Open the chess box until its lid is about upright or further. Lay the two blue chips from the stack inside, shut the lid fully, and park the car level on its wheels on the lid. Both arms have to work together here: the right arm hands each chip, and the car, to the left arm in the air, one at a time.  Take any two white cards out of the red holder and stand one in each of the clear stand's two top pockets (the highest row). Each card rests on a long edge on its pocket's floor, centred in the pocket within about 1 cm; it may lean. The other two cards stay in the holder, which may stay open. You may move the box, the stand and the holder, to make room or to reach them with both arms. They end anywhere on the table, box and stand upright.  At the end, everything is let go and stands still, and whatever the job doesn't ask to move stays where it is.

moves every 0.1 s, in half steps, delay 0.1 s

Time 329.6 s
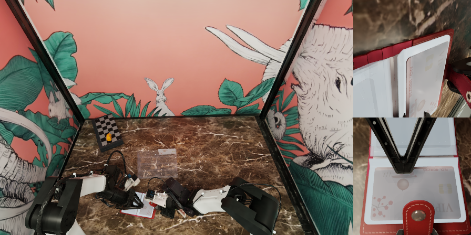C546 R472717322431571514517498598021 L457719322572569487568427494015

L509500518508502499500
L509500518510502498500
L509500518510502498500
L509500518510502498500
L509500518510502498500
L509500518510502498500
L509500518510502498500
L509500518510502498500
L509500518510502498500
L509500518510502498500
L509500518512502498500
L509500518512502498500
L504500509511502500500
L500500504511504502500
L496500500511504502500
L495498498513504517500
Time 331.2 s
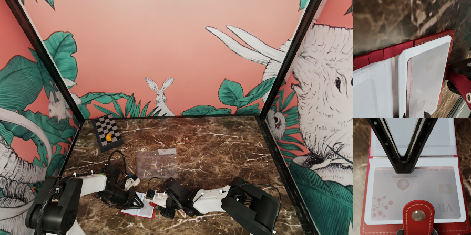C546 R472717322431571514517498598021 L457719322571569487569428495015

L496498495515504528500
L495500493511502530500
L493500492507498523500
L493500492502494516500
L492502490501496515500
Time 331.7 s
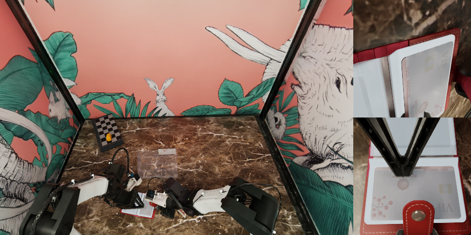C546 R472717322431571514517498598021 L457719322560579490578439487015

L492502490501496513500
L493502492499496509500
L493500492498496505500
L495500491
L496500491
